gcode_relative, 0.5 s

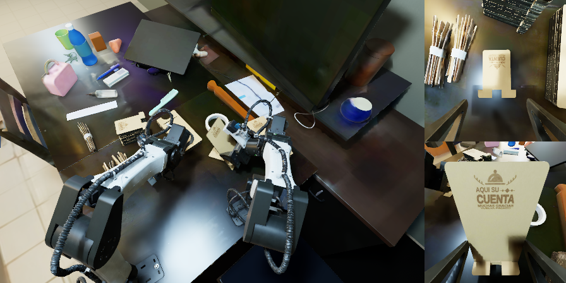R 202 -248 90, 73 40 -56, 50 -87 2, 89. L 277 -3 60, 47 15 -87, 27 -96 -2, 93. Camera -111 23 767, 45 -29 -85, -53 -85 1

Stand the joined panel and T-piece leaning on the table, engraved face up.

T1 G91 G1 X-0.1 Y0.4 Z-0.1 A-0.5 B-0.5 C-0.1 S94.0
T2 G91 G1 X0.0 Y0.0 Z0.0 A0.0 B0.0 C0.0 S94.0
